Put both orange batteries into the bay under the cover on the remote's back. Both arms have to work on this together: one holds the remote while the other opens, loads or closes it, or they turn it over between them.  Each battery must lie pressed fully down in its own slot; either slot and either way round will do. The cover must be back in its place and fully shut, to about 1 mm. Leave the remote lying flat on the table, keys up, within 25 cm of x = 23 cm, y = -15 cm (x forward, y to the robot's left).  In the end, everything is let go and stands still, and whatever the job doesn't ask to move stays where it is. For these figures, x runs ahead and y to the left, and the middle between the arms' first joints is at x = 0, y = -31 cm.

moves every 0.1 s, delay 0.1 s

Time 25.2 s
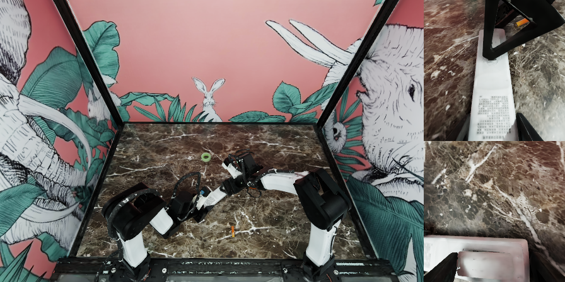C550 R513718368451584524575526561080 L497724349564555553563500423048

R501494499495502505512 L498507498
R500493499497502505507 L498507498
R499492500498501504500 L498507498
R499493500498501504500 L498507498
R499493500499501503500 L498507498
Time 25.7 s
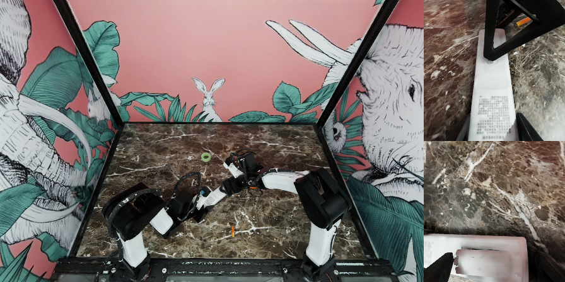C550 R514718368450584521575531559091 L497724349564555553563500423048

R502487498502500499500 L498507498
R505481497506500494500 L498507498
R509474496511499488500 L498507498
R510466499518499484500 L498507498
R508466500521498482500 L498507498
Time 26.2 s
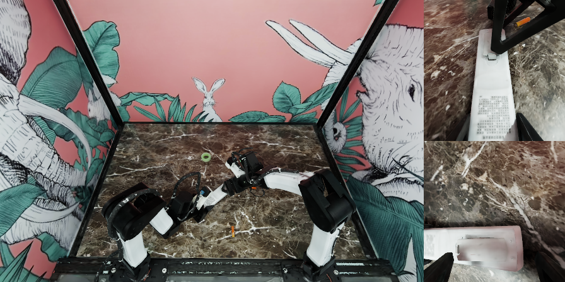C550 R517715367454586522578527557091 L497724349564555553563500423048

R508469501521497481500 L498507498
R505480503509511484495 L498507498
R501486505498526489495 L498507498
R494488507491538494495 L498507498
R493494506486545497495 L498507498
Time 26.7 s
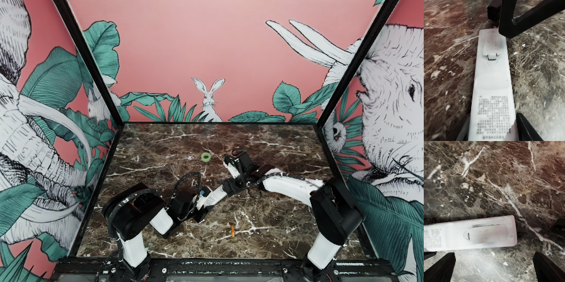C550 R517707365472591532586509550086 L497724349564555553563500423048

R497501501483548497495 L498507498
R499503497481549497495 L498507498
R499501495481550497495 L498507498
R498500495481550497495 L498507498
R498501493480549497495 L498507498
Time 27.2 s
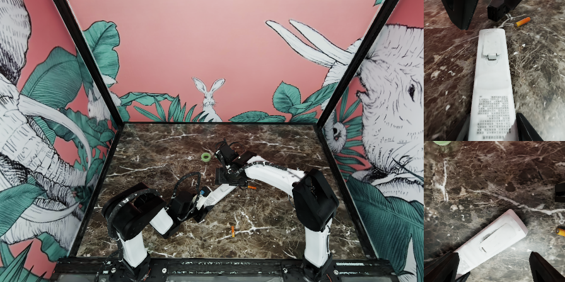C550 R513706368488597520599514493077 L497724349564555553563500423048

R498501491479549496495 L498507498
R497502487478548497495 L498507498
R496502486477548497495 L498507498
R499509485481538497495 L498507498
R501516486485529497495 L498507498
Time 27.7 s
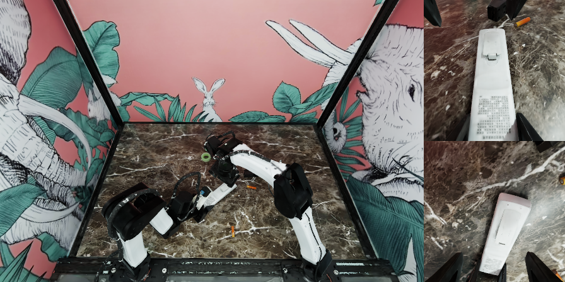C550 R509707369493600500577505437068 L497724349564555553563500423048

R505514488490517496495 L498507498
R504509494495509497495 L498507498
R503504497498504498495 L498507498
R502501499500501498495 L498507498
R503501500500500498495 L498507498
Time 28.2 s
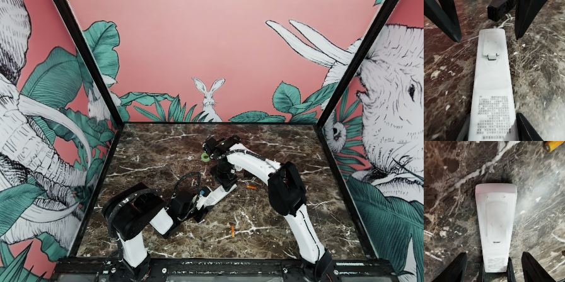C550 R510710365494599491563496422059 L497724349564555553563500423048

R503501500500499498495 L498507498
R503501500500499498495 L498507498
R502501501501499498495 L498507498
R502501502501499499495 L498507498
R501501502501499499495 L498507498
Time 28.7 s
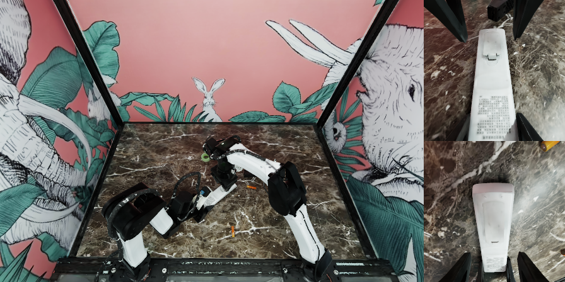C550 R510710365495599490562495422050 L497724349564555553563500423048

R501501502501499499495 L498507498
R501501502501500499495 L498507498
R500501501501500499495 L498507498
L498507498
L498507498
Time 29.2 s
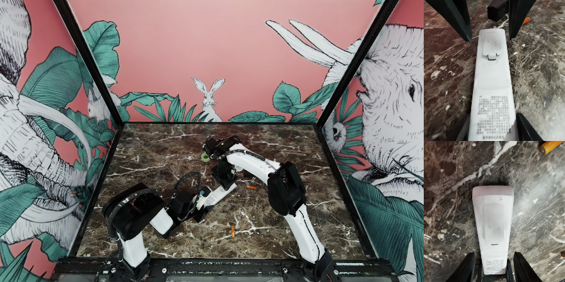C550 R511711365496599491562495422042 L497724349564555553563500423048

L498507498
L498507498
R500508499501499500500 L498507498
R500516499 L498507498
R501522498502499499500 L498507498
R501523498 L498507498
R500521500 L498507498
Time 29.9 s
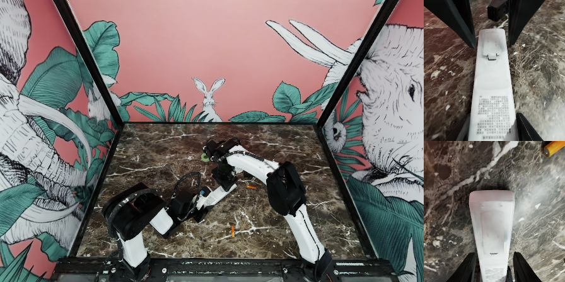C550 R512715365497600491562495422041 L497724349564555553563500423048

R498518501 L498507498
R498514500501499500494 L498507498
R499511499501499500494 L498507498
R500508498 L498507498
R500507497 L498507498
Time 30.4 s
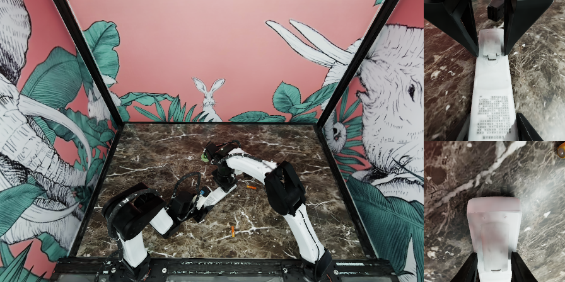C550 R512718366497600493562496422036 L497724349564555553563500423048

R500507497 L498507498
R500507497 L498507498
R500507497 L498507498
R501506497 L498507498
R501506497 L498507498
R501506497 L498507498
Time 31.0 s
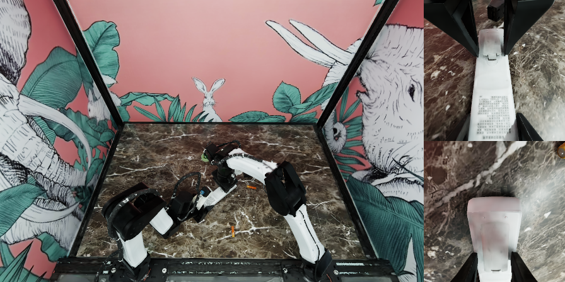C550 R512718366497600494562497422036 L497724349564555553563500423048

R501506496 L498507498
R501507496499499499494 L498507498
R501506497499499499494 L498507498
R500506497499499499488 L498507498
R500506498499499499488 L498507498
R500507498499499500488 L498507498
R500506498498500500488 L498507498
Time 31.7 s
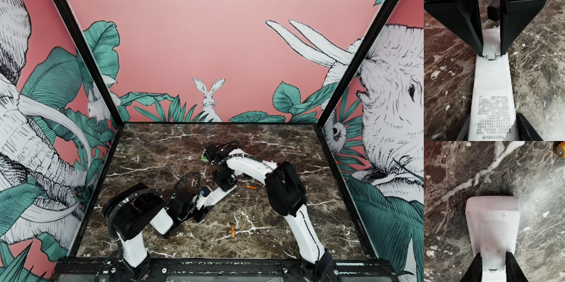C550 R512718366497600494563497422024 L497724349564555553563500423048

R501506498498500500494 L498507498
R500506498498500500494 L498507498
R500504498496500502494 L498507498
R501501498494500505504 L498507498
R500498499492500508500 L498507498
R498496498490499511500 L498507498
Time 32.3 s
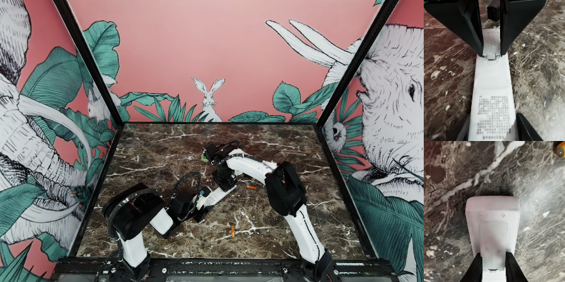C550 R512718366497600493563497422023 L497724349564555553563500423048

R496496496491499510500 L498507498
R494496495493499507500 L498507498
R492495493495499505500 L498507498
R490495492496499505500 L498507498
R488493490496499505500 L498507498
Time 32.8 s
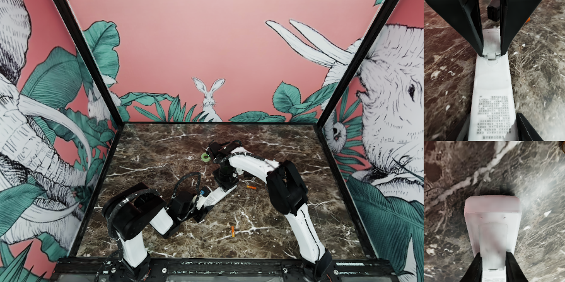C550 R512718366492599489563497422024 L497724349564555553563500423048

R486492489495500505500 L498507498
R485484487495500504500 L498507498
R483476486496500505500 L498507498
R483467486496500505500 L498507498
R483459486496500505500 L498507498
R484460487496500505500 L498507498
R488467489497500505500 L498508498
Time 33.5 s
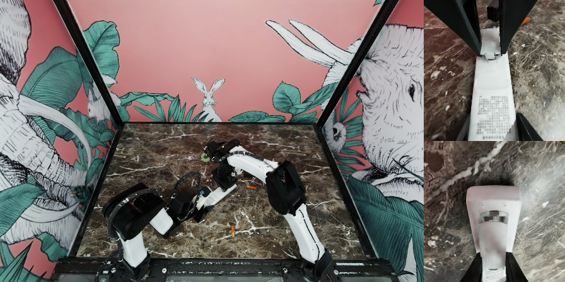C550 R509715364491599487564496423024 L497724349565555553563500423048

R515481480500501500500 L498508498
R534486472504502496500 L498507498
R543485470508502495500 L498507498
R537477480514501497500 L498507498
R519487494515501500500 L498507498
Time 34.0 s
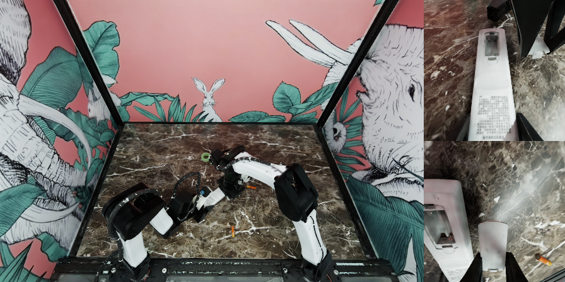C550 R519714352499599485564489424024 L497724349565555553563500423048

R509502500512501501500 L498507498
R500513506508501502500 L498507498
R497516507506502503500 L498507498
R494506509505502504500 L498507498
R494500508504502503500 L498507498
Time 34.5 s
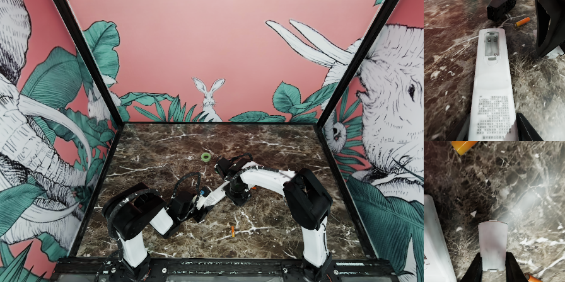C550 R524719349501600494565495424024 L497724349565555553563500423048

R495496506503502502500 L498507498
R497495504 L498507498
R498500502 L498507498
R499506501 L498507498
R499511501 L498507498
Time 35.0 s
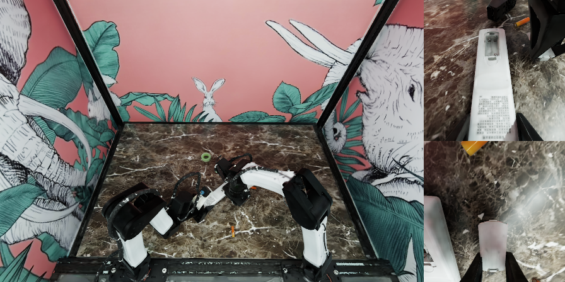C550 R523720351499600497564498423024 L497724349565555553563500423048

R499515500 L498507498
R498509501 L498507498
R498503502 L498507498
R498500502 L498507498
R498500501 L498507498
